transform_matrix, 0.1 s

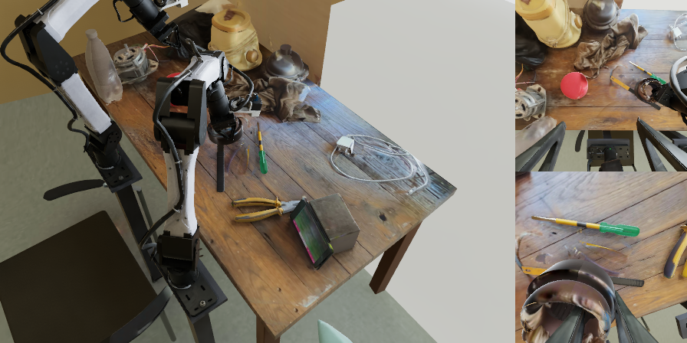R 311 44 109, 18 -11 -98, -41 -91 3, 32. L 277 279 314, 47 0 -88, 2 -100 1, 92. Camera -117 -688 891, 39 54 -75, 81 -59 0
right matrix: 0.896 -0.406 0.181 0.311 -0.392 -0.914 -0.110 0.044 0.210 0.027 -0.977 0.109; gripper: 0.032
left matrix: 0.885 0.017 0.466 0.277 0.020 -1.000 -0.002 0.279 0.466 0.011 -0.885 0.314; gripper: 0.092

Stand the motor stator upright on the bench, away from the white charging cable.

right matrix: 0.971 -0.155 0.183 0.282 -0.147 -0.988 -0.056 0.081 0.190 0.027 -0.981 0.105; gripper: 0.000
left matrix: 0.884 0.017 0.467 0.277 0.020 -1.000 -0.002 0.279 0.467 0.011 -0.884 0.315
